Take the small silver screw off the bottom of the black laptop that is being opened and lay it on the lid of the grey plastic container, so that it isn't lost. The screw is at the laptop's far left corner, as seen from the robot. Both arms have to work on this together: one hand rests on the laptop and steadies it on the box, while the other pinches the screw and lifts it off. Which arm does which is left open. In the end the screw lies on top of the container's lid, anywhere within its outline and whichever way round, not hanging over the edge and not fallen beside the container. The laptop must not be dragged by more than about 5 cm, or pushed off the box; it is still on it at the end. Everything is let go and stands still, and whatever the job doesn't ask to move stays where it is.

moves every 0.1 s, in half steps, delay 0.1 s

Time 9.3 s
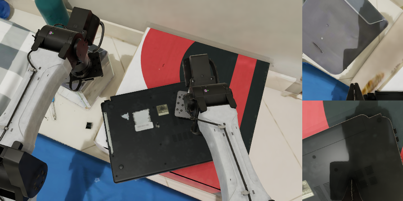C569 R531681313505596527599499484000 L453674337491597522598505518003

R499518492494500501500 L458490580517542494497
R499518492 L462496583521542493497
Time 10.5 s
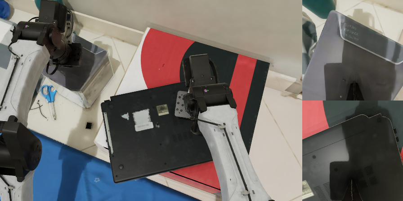C569 R531681313505596527599499484000 L440685354500596529600502494003

R499518492494500501500 L502498520508504497497
R499518492 L502504514506504497497
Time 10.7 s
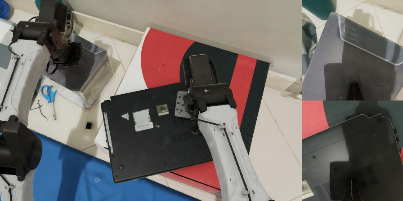C569 R531681313505596527599499484000 L440685354500596530600502494003

R499518492494500501500 L502510514504504498497
R499518492494500501500 L502514514
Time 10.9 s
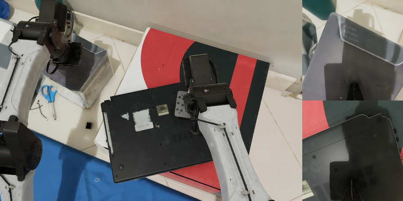C569 R531681313505596527599499484000 L440685355500595530600502494003

R499518492494500501500 L501514512
R499518490494500501500 L502514514
R499518492494500501500 L501514512
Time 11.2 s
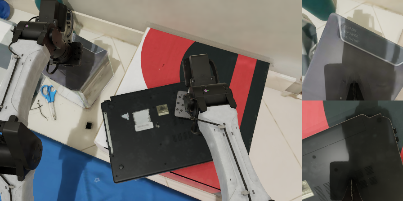C569 R531681313505596527599499484000 L440685355500595530600502494003

R499518492494500501500 L501514512
R499518492494500501500 L501514512
R499518492494500501500 L501514512
R499518492 L501514512
R499518492494500501500 L501514512
R499508492 L501510506502504498514
R499500490494500501500 L500506500502504498513
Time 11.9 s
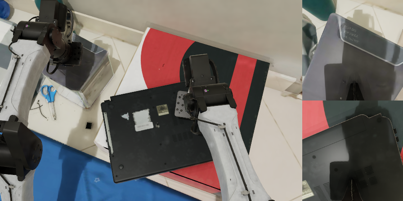C569 R531681313505596527599499484000 L441685355500595530600502493005

R499482490 L500504500500504498510
R500464488 L496500499
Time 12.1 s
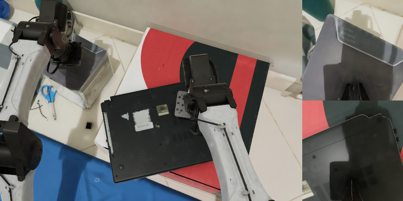C569 R531681313505596527599499484000 L441685355501595531600501493015

R502444484 L495484495500504498514
R504426481 L497468490500504498514
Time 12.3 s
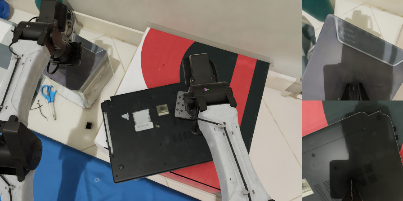C569 R531679312505597524599499484000 L441685355502595531600501493021

R505416475 L495440476502504500538
R508412469 L492410467504502500531
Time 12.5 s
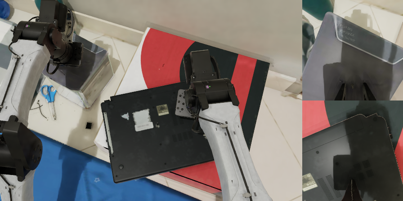C569 R531676311505597524599498484000 L441685353502596528600500493043

R510414465 L491390461508502499540
R510416467 L491374457512502499535
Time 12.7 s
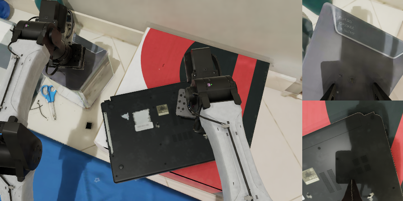C569 R532673309506598521599498484000 L441684350501597524600500493070

R508420471506500501500 L491364463516502498523
R505424477508500501500 L492372469518502498506
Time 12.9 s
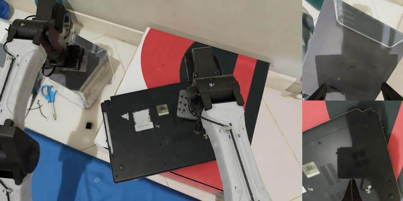C569 R532671307506598520599497484000 L441678347502597525600500493093

R504434483508498501500 L494400481516502498500
R506440485508500501500 L492416483516502498500
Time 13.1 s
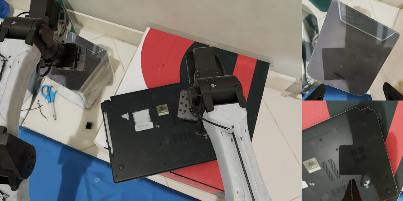C569 R532669306506598520599497484000 L441673345502597525600500493093

R506442487510500503500 L492422483516502498500
R507440489510500503500 L492418483516502498500
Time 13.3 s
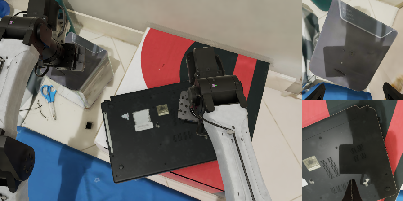C569 R532669306506598519599497485000 L441673343501597524600500493093

R505440489512498502500 L494412487518502498500
R505442489510498503500 L495414489518502498500
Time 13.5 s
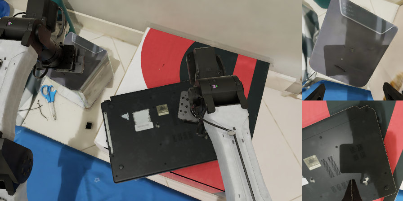C569 R532668305506598520599497484000 L440671342501597524600500493093

R505446489510498503500 L495416489518502498500
R505448489508498501500 L495418489518502498500
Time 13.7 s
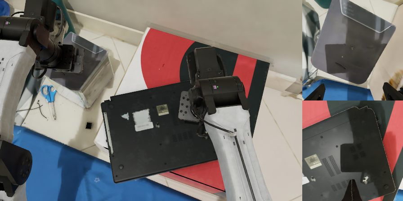C569 R532667305506598520599498484000 L440670341501597524600500493093

R505448489508498501500 L495420489518502498500
R505448489508500501500 L495426493518502498500
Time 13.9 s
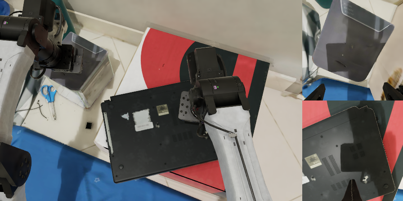C569 R532667305506598520599497484000 L440669341501597524600500493093

R505448493510500503500 L495432495518502498500
R505448495510498503500 L494436497518502498500
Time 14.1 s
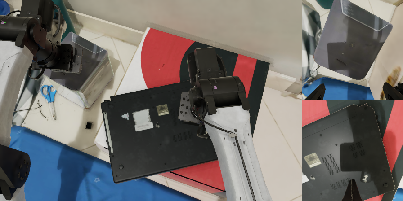C569 R532667304506598519599497485000 L440668340501597525600500493093

R503448496512498502500 L496436499518502498500
R503448496512498502500 L496434502518502498500
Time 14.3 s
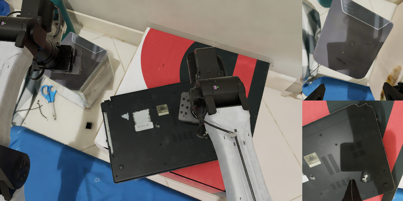C569 R532667304506598520599497484000 L440668340501597524600500493093

R503452496510498503500 L497432504520502498500
R502468498506498501500 L497436504518502498500
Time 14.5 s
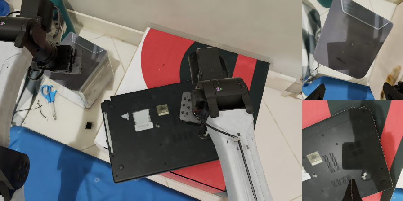C569 R533662304505597524599499484000 L440667340501597525600500493093

R500490500 L497448504516502498500
R498508498 L501468506510502499500
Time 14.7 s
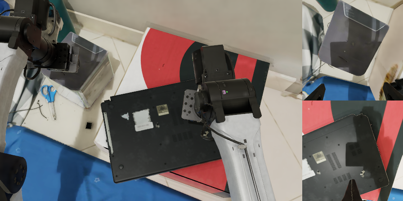C569 R533659304505596526599499484000 L439661339502595530600501493093

R498512498 L503490506
R498510500 L503504506
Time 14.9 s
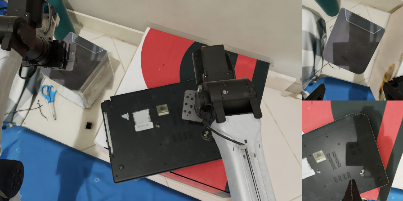C569 R533659304505597525599499485000 L439659340502595532600501492093

R498510502 L502508504
R498510502 L502508504
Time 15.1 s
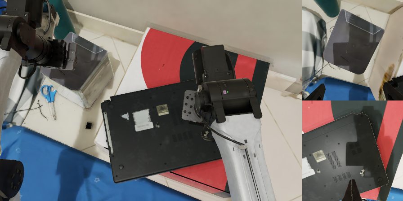C569 R533659304505597525599499485000 L439659340502595532600501492093

R498510502 L502508504
R500510502 L502510502
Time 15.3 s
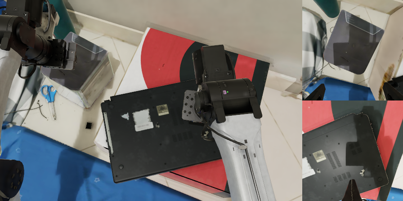C569 R533659304505597525599499485000 L439658340502594533600501492093

R500510502 L502512502
R500510502 L502514502
